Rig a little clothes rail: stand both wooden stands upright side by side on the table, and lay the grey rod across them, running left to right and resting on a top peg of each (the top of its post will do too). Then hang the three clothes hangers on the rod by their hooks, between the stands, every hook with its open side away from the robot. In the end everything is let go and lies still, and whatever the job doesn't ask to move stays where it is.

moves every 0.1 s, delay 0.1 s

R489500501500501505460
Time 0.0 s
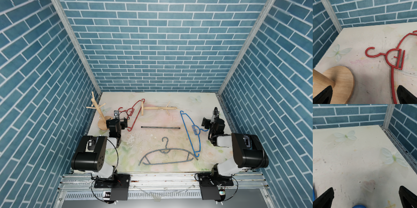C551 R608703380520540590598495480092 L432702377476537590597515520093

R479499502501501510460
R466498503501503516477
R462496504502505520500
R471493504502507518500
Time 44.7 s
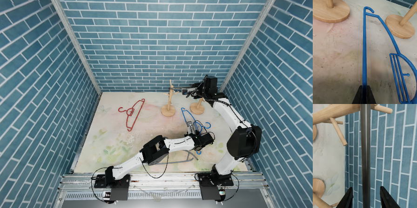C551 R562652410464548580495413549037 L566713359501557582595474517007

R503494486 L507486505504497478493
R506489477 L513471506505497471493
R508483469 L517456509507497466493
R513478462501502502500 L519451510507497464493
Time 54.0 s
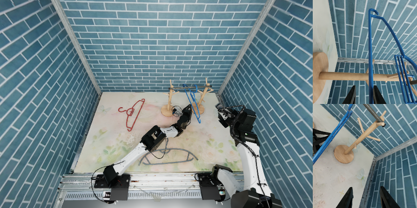C551 R604656364497542591570436532037 L572699407541486590477403496025

L489477493503500496500
L488464493505500494500
L486457491506500493500
L484456490506500493500
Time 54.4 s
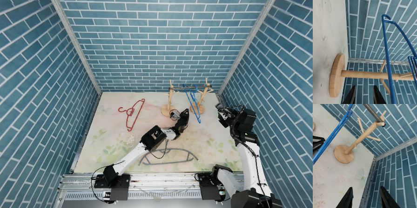C551 R604656364497542591570436532037 L568707404541491591481402499025

L480460487505500494500
L478464486505500495500
L476464484504501498509
L475461484504502500508
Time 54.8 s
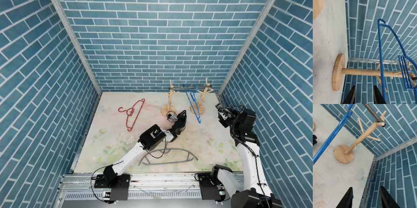C551 R604656364497542591570436532037 L562706399541491591481402499027

L472458483503503505505
L470455483504505509500
L467460485504507515500
L464467488504508518500
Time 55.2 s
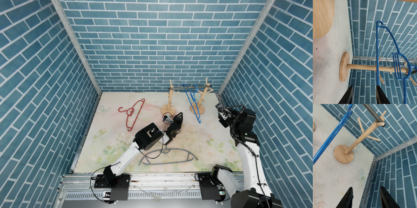C551 R604656364497542591570436532037 L553704391545498589490401503033

L461480493505509522500
L461492495506509524500
L475495497505508519500
L475498499507509519500
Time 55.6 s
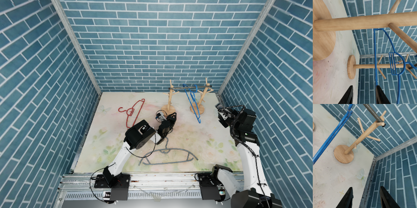C551 R604656364497542591570436532037 L540702388550506587510400501033

L473496501508510520500
L479491500508509516500
R491506496498496502500 L473485508509508517500
R483513492495492503500 L471484510510510519500
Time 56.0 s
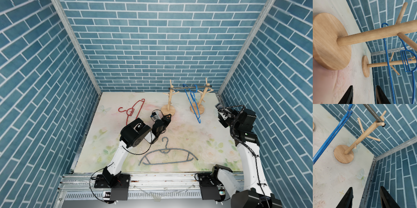C551 R604656364497542591570436532037 L531707389553513584528404498033

R483512492495492503500 L477486506508509516500
R476518489493489504500 L473486509508508517500
R468523485491485505500 L473488509508509518500
R467524485491485505500 L476488506507509517500
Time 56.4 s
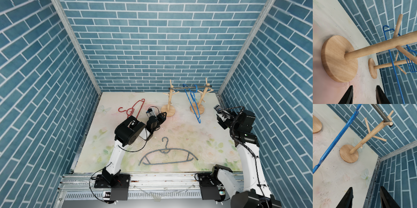C551 R601660362491545589570439538037 L522706392556517581541409491033

R464526483490483506500 L470486510507509518500
R463527482490482507500 L467486512507510520500
R466525482490483507500 L472487509506510518500
R464526480490482507500 L469488511506510519500
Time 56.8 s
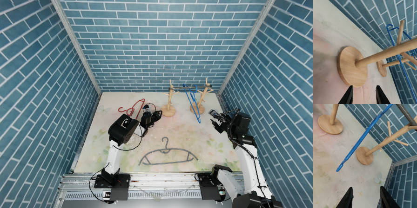C551 R592667358477552582566446553037 L512706397557523579555418484033

R461526479490481507500 L470488512506511520500
R464524481490482506500 L475486511506511518500
R464524479490482507500 L471481515508511518500
R464525478489481507500 L469480516509511520500
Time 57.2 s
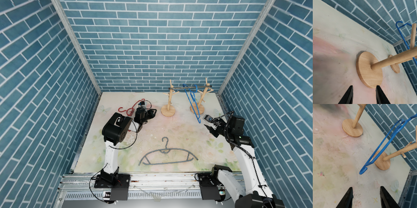C551 R583674353462557573559454566037 L501707401558532575567429479033

R467524479490483507500 L473481514508511517500
R466525478489482507500 L470482515508511518500
R465525477488482508500 L469483515508512519500
R468523479489483507500 L473482513508511517500
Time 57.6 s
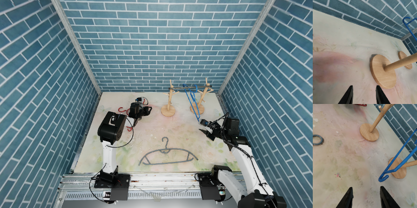C551 R575681349449560562550462578037 L491707406557538573576442470033

R467524477488482508500 L469483515508511518500
R466524475488481508500 L468486514507511520500
R469521477489483508500 L472488513506510517500
R468521475490483508500 L468492514506510518500
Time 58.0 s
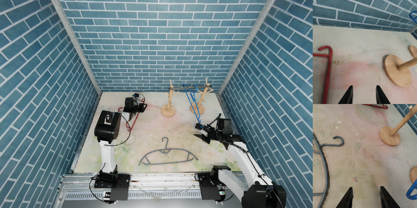C551 R565690343436564543536476590037 L479703414555543572583460460033

R467521475490482508500 L466499513504511520500
R469518478491483508500 L470503511503511518500
R469519479491483508500 L469507512502511518500
R469520479491483508500 L469509511502511518500
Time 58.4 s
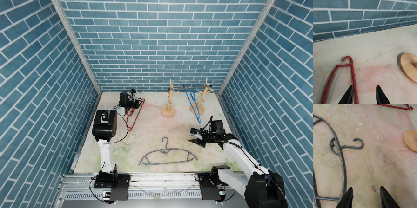C551 R558697337429564528525486596037 L470702419552547571585475454033

R470517479492484508500 L473508510502510517500
R473516482493486508500 L476509509502509515500
R477513485495489507500 L481509508501508512500
R479512487495490507500 L485510508501508510500
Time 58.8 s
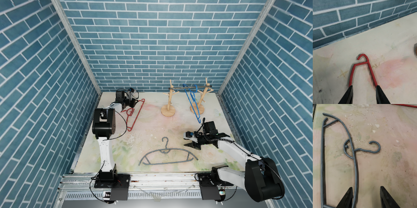C551 R550704332423563513512494599037 L462705424549553569584490447033

R482510488495492506500 L486508506500506509500
R486507490496494506500 L489505503500505507500
R488505491496495505500 L492503502500504505500
R490505492496496504500 L494503503500503503500
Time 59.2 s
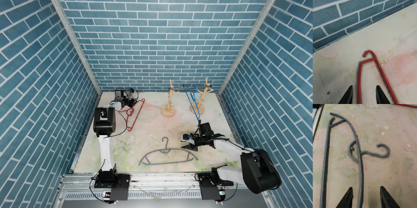C551 R546708331421561507505495600037 L459709427548557567582497443033

R490505493495497504500 L495504504
R491506492495498504500 L495505504
R491507491494498503500 L495504504500501502500
R491506491494498503500 L495503504
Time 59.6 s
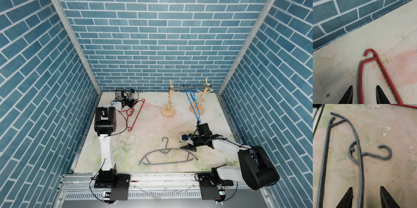C551 R544710331420560506503495600037 L459712428548558566581499442033

R493503492495498503500 L495499503
R495502493495498503500 L495496502
R496501493495498502500 L496494502
R496501492495498502500 L495493502
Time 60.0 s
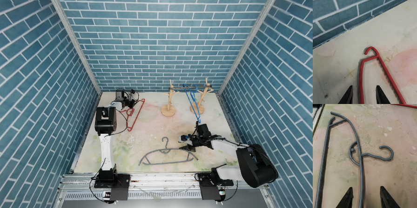C551 R543711330420560505503495600037 L459714428548559565581499442033

R496500492495498502500 L496493502
R497499492495498502500 L496494502
R497500492495499502500 L496496501
R498500494496499502500 L497498499
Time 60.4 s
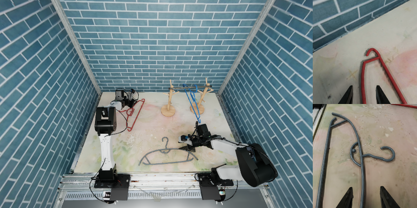C551 R543711330419559504502497600037 L458712429547558566581500441033

R499500495497499501500
R500501497
L502498499
L502498500
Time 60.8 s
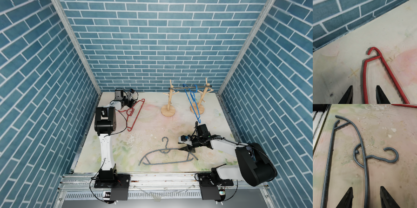C551 R542711328418558501501500600037 L457713429547559566581500442033

L502498500
L502498500
L502498500
L502498500
L501498500
L501498500
L501498500
L501498500
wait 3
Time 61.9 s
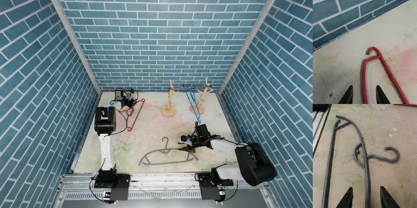C551 R542712328419558501501500600037 L457713429547559566581500441033

R498506501
R495512501
R493515502
R493516501
R494515503 L501507504
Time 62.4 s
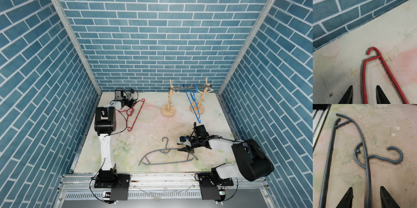C551 R541715328418558499499501600037 L457713429548559566581500441033

R494515504503502500500 L503514508
R495515505503502500500 L503520510
R495516505503502499500 L503527512
R495514506503502499500 L504532509
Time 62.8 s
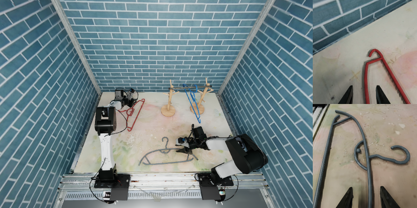C551 R539719328418557498499502600037 L457713431547557567581501441033

R496513505503502499500 L505531508
R497512505503503499500 L506525508
R497513504503503499500 L506521508
R497513504502503499500 L505521508
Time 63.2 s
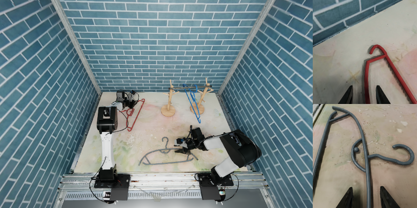C551 R537723328418557498498501600037 L458720432548558566581500441033

R497513504502503499500 L505523507
R499509504502503498500 L503521506
R502509502501503497500 L502518504
R504510500501503496500 L501514503
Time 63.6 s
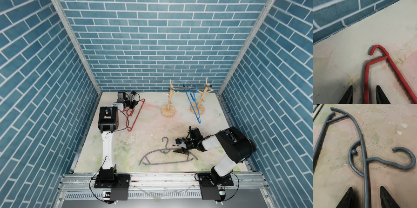C551 R535724329416554499498499600037 L459722433548558566580500441033

R505510500500503495500 L501511503
R505510499500503495500 L501512503
R505510499500503495500 L501512502
R505509499499503495462 L500509500499499501466
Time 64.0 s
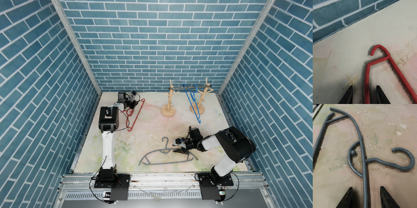C551 R534724329416554499498498600037 L459724434548557566581501441033

R505509499499502496462 L499505499499499500466
R506509500499503495484 L499506498498500500486
R506509500499503495494 L500506497498500501493
R506509500499503496494 L500506497498500500493
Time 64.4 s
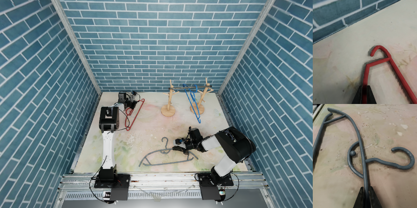C551 R534724329416554499498499600006 L459724435548557567581501442008

R506509500500503496494 L500506497498500500493
R506508500500502496494 L499505497
R506509500499502495494 L500505497
R506500500499502495494 L500497497
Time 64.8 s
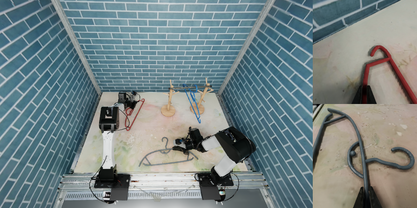C551 R534724329416554500499499600006 L459724435548557567581501442008

R507490500499502495494 L499488497
R506481500500502496494 L499478497
R504473501500501497494 L499469497
R501474502 L499465497
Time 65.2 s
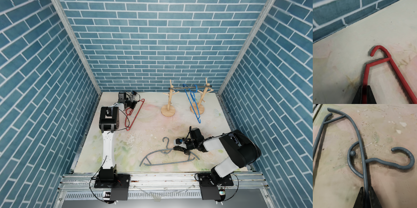C551 R536722328418558501501500600006 L459724435548558566581500442008

R499474502 L499462497
R497480501501498503494 L499462499
R496483500501498504494 L499463502504500500493
R494485502502498505494 L499463504506500500493
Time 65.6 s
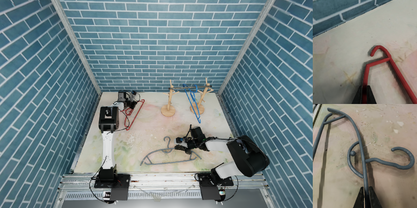C551 R537719328421561501502501600006 L459724433547562563581497442008

R494484504503497505494 L500463505506500500493
R493483505504497506494 L500463505506500500493
R493482505504497506494 L499463505506500500493
R493483504504497506494 L500464506507501500493
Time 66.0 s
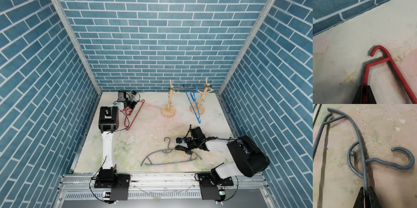C551 R538719328422562501502502600006 L459723432547562563581496442008

R494487502503498506494 L500470507507501500493
R496493499501498504494 L500482506505501500493
R498497499 L500494503
R499498500 L500503500
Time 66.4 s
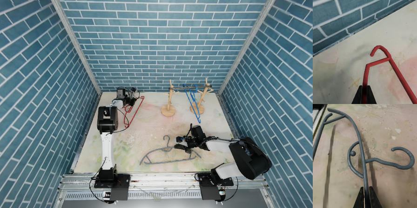C551 R536715328419558501500499600006 L459713434547558566581500442008

L500504499
L500504499
L501504499
L501504499
